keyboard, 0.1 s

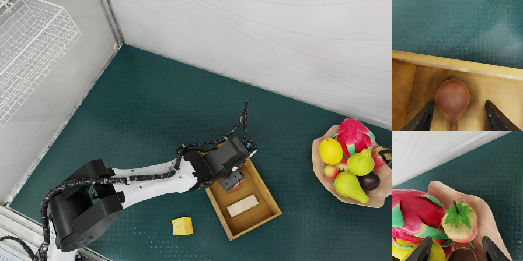R 533 676 240, -8 75 65, 74 48 -46, 60. L 101 744 241, 45 84 30, 56 0 -83, 64. Camera 774, -1 89 45, 100 2 0

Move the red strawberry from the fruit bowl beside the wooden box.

R> f3 w2 x1 L> d2 f2 w1 x1
